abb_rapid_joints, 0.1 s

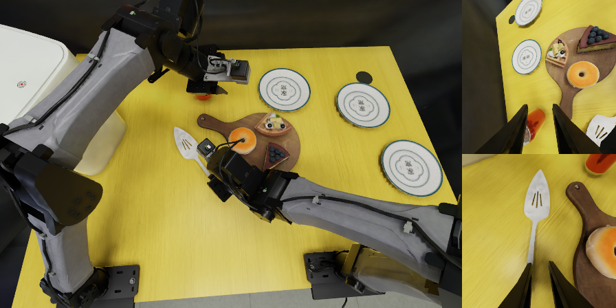R joints 53 96 50 -8 8 9, 255 6 50, 45 40 -80, 67 -74 0, 27. L joints -29 129 129 -58 27 75, 443 -23 183, 18 -61 -77, -89 24 -40, 41. Camera 94 -5 612, 35 -5 -93, -6 -100 3
T_ROB_R: MoveAbsJ [53.4,95.5,50.5,-7.5,7.6,8.6], vmax, fine, tool0;
T_ROB_R: g_MoveTo 27.2;
T_ROB_L: MoveAbsJ [-29.4,129.3,129.3,-58.2,26.8,74.7], vmax, fine, tool0;
T_ROB_L: g_MoveTo 40.6;

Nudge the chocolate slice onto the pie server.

T_ROB_R: MoveAbsJ [55.3,97.7,52.0,1.0,13.2,12.7], vmax, fine, tool0;
T_ROB_R: g_MoveTo 32.6;
T_ROB_L: g_MoveTo 39.5;
